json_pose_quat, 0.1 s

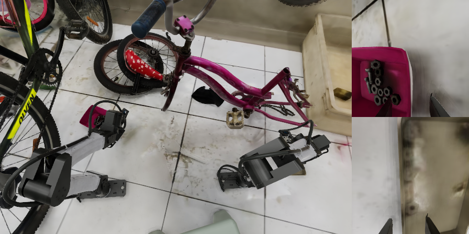R 69 -513 36, 9 -23 -97, -7 -97 22, 32. L 290 287 39, 59 25 -77, -39 -75 -54, 39. Camera -126 -6 877, 47 -3 -88, -6 -100 0
{"right": {"position": [0.069, -0.513, 0.036], "rotation": [0.112, 0.992, -0.032, 0.048], "gripper": 0.032}, "left": {"position": [0.290, 0.287, 0.039], "rotation": [0.221, -0.898, 0.279, -0.259], "gripper": 0.039}}

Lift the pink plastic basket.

{"right": {"position": [0.064, -0.501, 0.002], "rotation": [0.082, 0.996, -0.027, 0.035]}, "left": {"position": [0.290, 0.287, 0.040]}}
